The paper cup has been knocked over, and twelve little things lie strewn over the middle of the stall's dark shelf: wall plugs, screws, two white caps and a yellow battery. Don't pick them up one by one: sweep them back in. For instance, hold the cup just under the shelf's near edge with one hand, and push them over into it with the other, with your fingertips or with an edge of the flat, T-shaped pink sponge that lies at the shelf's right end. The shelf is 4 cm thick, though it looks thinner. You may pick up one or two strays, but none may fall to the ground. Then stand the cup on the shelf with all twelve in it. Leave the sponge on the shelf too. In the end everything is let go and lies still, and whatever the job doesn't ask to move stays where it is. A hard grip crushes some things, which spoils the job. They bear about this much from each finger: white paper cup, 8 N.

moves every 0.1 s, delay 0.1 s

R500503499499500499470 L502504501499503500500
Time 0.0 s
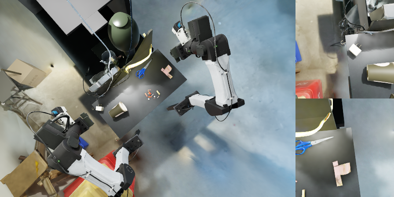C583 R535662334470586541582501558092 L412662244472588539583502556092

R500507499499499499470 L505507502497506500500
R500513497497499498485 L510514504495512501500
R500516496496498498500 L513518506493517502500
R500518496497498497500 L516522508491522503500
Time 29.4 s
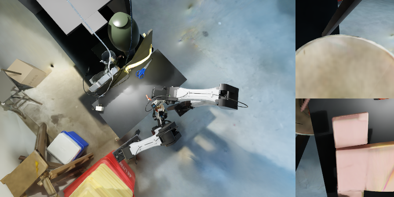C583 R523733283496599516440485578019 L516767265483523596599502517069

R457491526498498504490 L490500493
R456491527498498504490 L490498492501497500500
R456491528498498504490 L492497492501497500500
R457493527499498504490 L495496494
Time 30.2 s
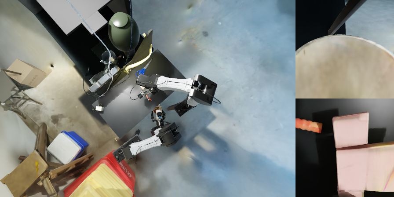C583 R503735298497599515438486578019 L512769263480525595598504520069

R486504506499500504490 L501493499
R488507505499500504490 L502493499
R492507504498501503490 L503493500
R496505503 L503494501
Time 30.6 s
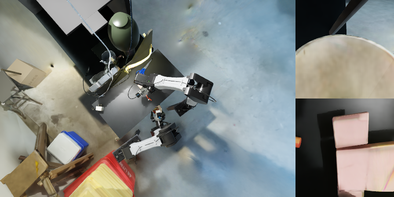C583 R499737300494599516438484577019 L512768262480524595598504520069

R499506501 L502496501
R500508500
R501509499
R502509499
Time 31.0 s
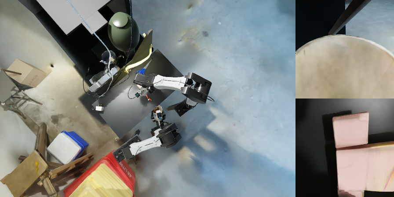C583 R498739300493599516438484577019 L512767262480523595598503520069

R502507499
R501504499
R501504499
R501504499
R501504499
R501504499
R501504499
R501504499
R501504499
R503503493 L500500501
R504501487
R510502482
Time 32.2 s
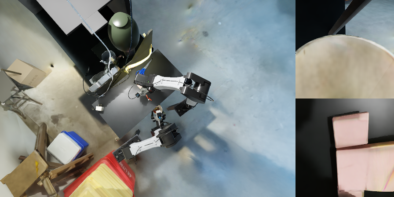C583 R499740300493598516439483577019 L512767262480523595598502520069

R515502477
R519502475497501499490
R520502476497501499490
R520502476497502499490
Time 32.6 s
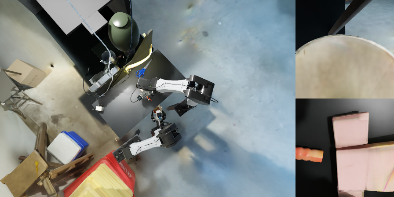C583 R502740294492598517438482576019 L513767262480523595598502520069

R520502477496502500490
R520502477496502500490
R520502477496502500490
R520503476496502500490
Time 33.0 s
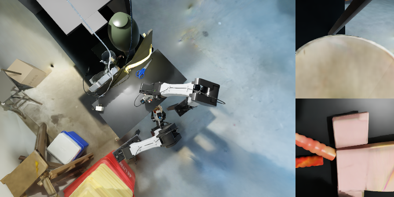C583 R507740288492598517437481576019 L513767262480523595598502520069

R521503476496503499490
R521503476496503499504
R522503476496503498500
R524503477496503498490
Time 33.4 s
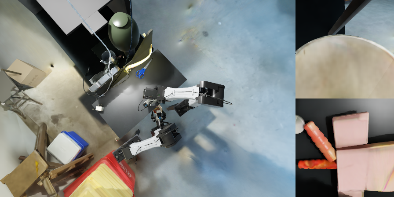C583 R511740283490598518437480575019 L513767262480523595598502520069

R524503477496503498490
R524503477496503498490
R523503477496503498490
R522503479496504498490
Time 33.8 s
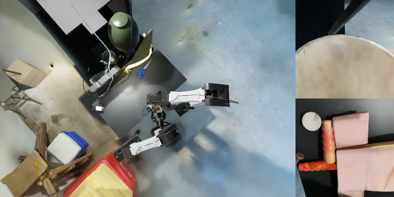C583 R516740277490598518437480575019 L513767262480523595598502520069

R521504481496504498490
R516503486496504498490
R513503491496503498490
R509494495496503498490
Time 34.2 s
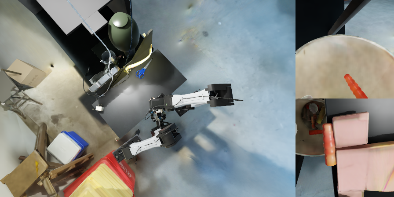C583 R520740273490598518438479576019 L513767262480524595598502520069

R507485498496502497490
R502474509495502500490
R494465519495501504490
R488466519496500506490
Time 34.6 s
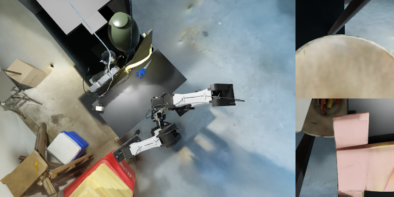C583 R526736276498599516440486579019 L513767262480524595598502520069

R494475524496497505490
R501484530495497503490
R507487536495497502490
R503488525495494502490
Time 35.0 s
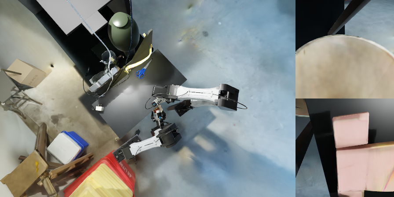C583 R528733286500599513443489581019 L513767262480524595598502520069

R502488525496493503490
R502487530496494503490
R506487538496495502490
R502489529496494502490
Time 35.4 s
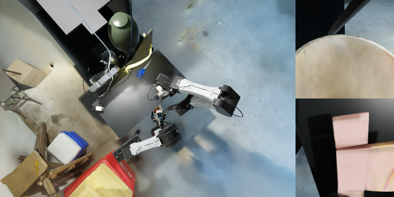C583 R533732296502600509443493582019 L513767262480524595598502520069

R503490529496493502490
R505489532496494502490
R508489539496496502490
R504489530497495503490
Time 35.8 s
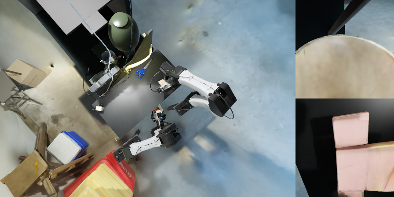C583 R537731306504600505442499582019 L513767262480524595598502520069

R503490527498495503490
R503490525498495503490
R503490526499497503490
R502491523499497503490
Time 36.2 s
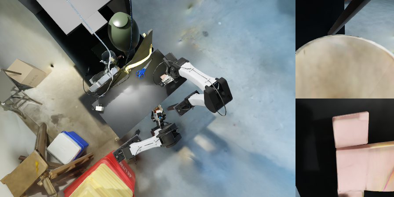C583 R541731314505600502440502580019 L513767262480524595598502520069

R500491520499498503490
R499491516499498503490
R499491514500499503490
R499491513500499503490
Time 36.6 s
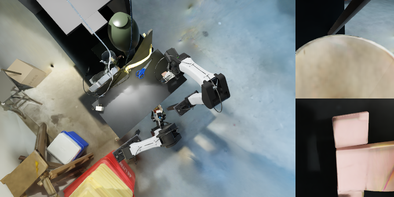C583 R542730318506600500439503579019 L513767262480524595598502520069

R499491514500500503490
R499491514500500503490
R499491514500500503490
R498492512500500503490
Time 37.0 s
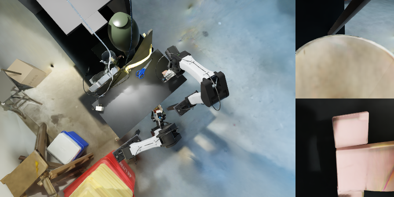C583 R543730320506600500438504579019 L513767262480524595598502520069

R497492509501500504490
R497492507501501504490
R497492507501501504490
R496492507501501504490
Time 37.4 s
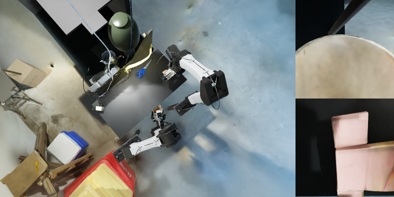C583 R544730321507600499438505578019 L513767262480524595598502520069

R496492506501501504490
R496493505501501503490
R498495503
R499496502
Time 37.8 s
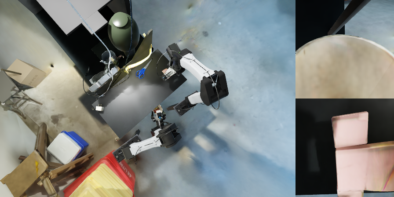C583 R543729322504600500439503579019 L513767262480524595598502520069

R499498501
hold
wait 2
R500505500 L506501493500501500500
R500512500 L513502486500502500500
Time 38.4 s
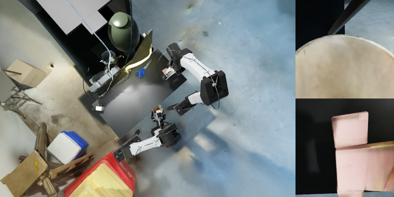C583 R543728322503600499439503579019 L512768262480524595598504520069

R501518499 L523495478501504498500
R503524494 L534484476503505493500
R505523489495500497490 L529482485505503490500
R506522488495500497490 L520471494505501489500
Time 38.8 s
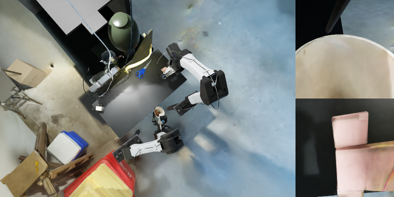C583 R541731325501600503439498579019 L518767255485526595599511513069

R505521490496500498490 L507463500504500493500
R505523490496500498490 L505454501503500496500
R506520489495500497490 L502466500
R506519489495500497490 L501468500501501501500
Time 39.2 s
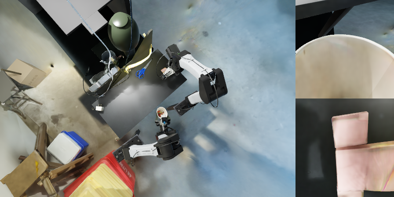C583 R541734325502600503439499579019 L521755255488524596599500512069

R505519490496500498490 L499465500501502502500
R506521489496500498490 L500457500500503502500
R506519488495500497490 L501467501500502502500
R506516488495500497490 L501469501500503502500
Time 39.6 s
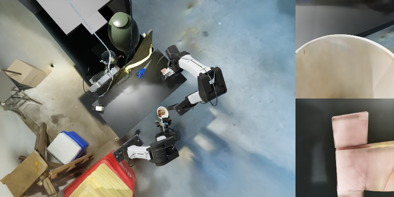C583 R541736325502600503439498579019 L522744255490523597599500511069

R506513489496500498490 L499468501499503504500
R505512490496500498490 L500461501499504504500
R505512490496500498490 L502468501499503502500
R505511490496500498490 L496472506499501503500
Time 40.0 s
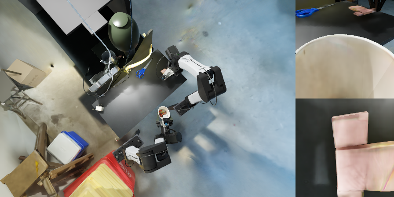C583 R542738324502600502439500579019 L522732255492522597600500508069

R505509491497500498490 L489473512499500504500
R503505495 L486466517
R501503498 L481477524499498503500
L477490529499496504500
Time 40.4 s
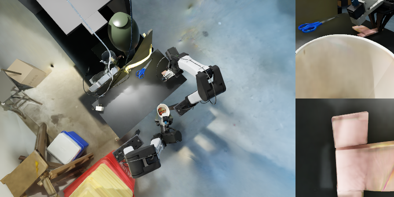C583 R543740322503600499439503579019 L519719260491521597599497510069

L472503531498495507500
L479507522497498507500
L480511522497498508500
L479513525497497507500
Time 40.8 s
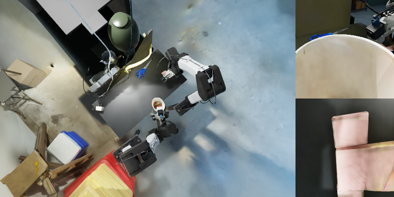C583 R543740322504600499439503579019 L511717268484519597598496517069

L476515527496496507500
L481514521496498507500
L487515517497499505500
L490517515497500505500
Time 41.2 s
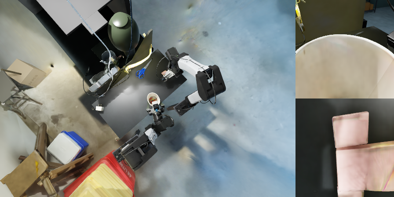C583 R543740322504600499439503579019 L503718276477518595597498524069

L491518513496500505500
L493515511497500504500
L497511509498501502500
L499513507498501502500
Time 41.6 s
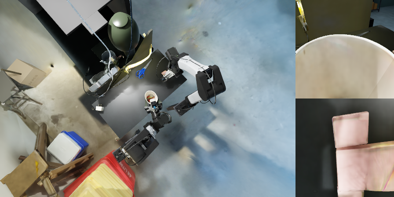C583 R543740322504600499439503579019 L500721279474519595596500526069

L501514505497502502500
L502515504497502502500
L502514504
L502514503
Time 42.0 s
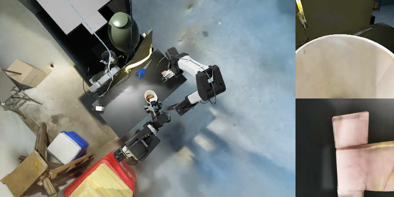C583 R543740322504600499439503579019 L500724280475519595597501526069

L501512503
L501509503
L502507503
L502507503
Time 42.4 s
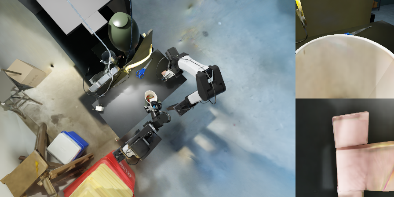C583 R543740322504600499439503579019 L500725280475519595597501526069

L501507503
L502504504
L502504503
L502503501
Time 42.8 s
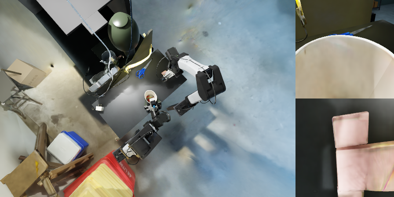C583 R543740322504600499439503579019 L500726281474519595597502526069

L501503500
L501503500
L501503500
L501503500
R500500500500500500540 L501503500499501500524
R500500500500500500540 L501503500499501500524
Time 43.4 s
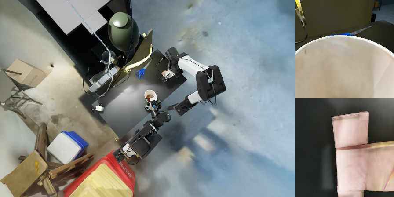C583 R543740322504600499439503579033 L500727281475520595597502525080

R500500500500500500527 L500500500500500500512
R500500500500500500505 L499496500
L499496500
L498496500
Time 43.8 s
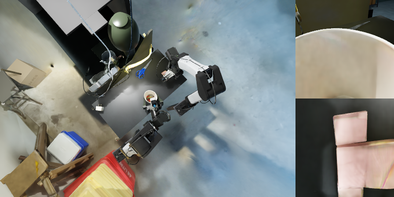C583 R543740322504600499439503579060 L501728281476521595597503524091

L499496500
L499496500
R500492500 L500493493500499499500
R500485500 L503490487499500499500
R499471502 L507480477498502496500
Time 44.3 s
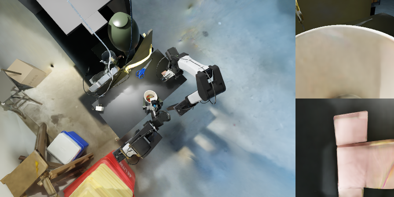C583 R544740320505600497439506579060 L500728280474523594597507525091

R496457508503500502500 L510476468497503494500
R492449515507500504500 L510465466497504492500
R492449515507500504500 L509456470497504490500
R494461512506500503500 L507459479499503489500
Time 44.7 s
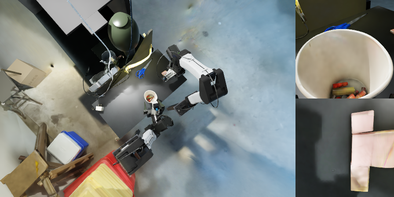C583 R544730320506600495439508579060 L502721271477531592597513519091

R495472511506500503500 L510466489501502488500
R496479509505500502500 L511477494500502490500
R496481507504500502500 L510483494499502492500
R496482508505500502500 L511485495500502492500
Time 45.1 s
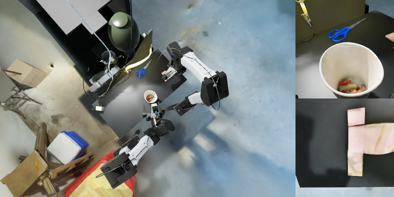C583 R544724320505600495439507579060 L501711267480535592598509518091

R496483508505500503500 L511487497501502492500
R496485508505500503500 L510488497500503493500
R496485508505500503500 L509489496500503495500
R496486507505500502500 L510487496500503495500
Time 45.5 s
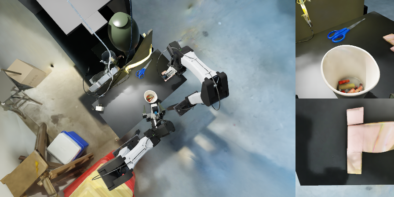C583 R543724321505600496439507579060 L502708266481536591598507518091

R496486507505500502500 L511487496500503495500
R497489506504500502500 L510490497500502494500
R499494503 L509492498501502494500
R500498501 L508495498501502495500
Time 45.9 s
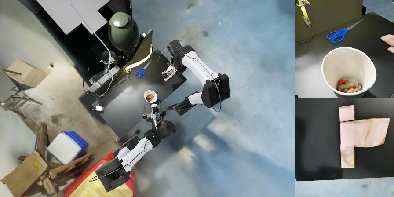C583 R543721322503600500439502579060 L502706265482537591598507517091

L508496498501502496500
L508496498501502496500
L508496498501502496500
L506496499500501496500
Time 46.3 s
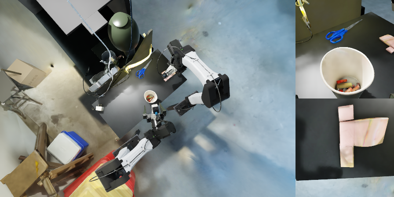C583 R542720323503600500439502579060 L503706265483537591599506516091

L504497500500501497500
L503498500
hold
hold
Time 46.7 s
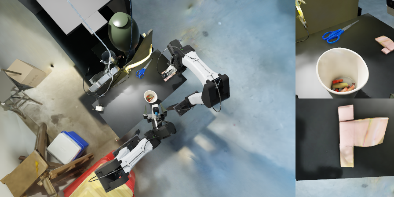C583 R542720323503600500439502579060 L504705265485537592599503515091

hold
hold
hold
hold
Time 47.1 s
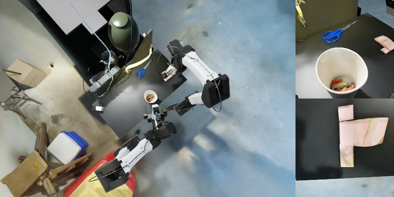C583 R542720323503600500439502579060 L504705265485537592599503515091

hold
hold
hold
hold
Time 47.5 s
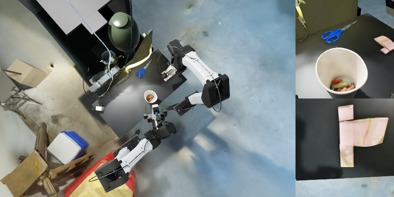C583 R542720323503600500439502579060 L504705265485537592599502515091

hold
hold
hold
hold
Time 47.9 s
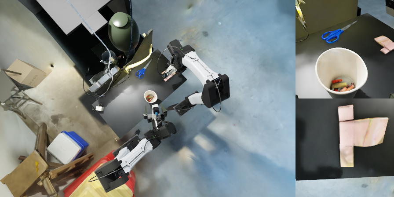C583 R542720323503600500439502579060 L504705265485537592599502515091

done
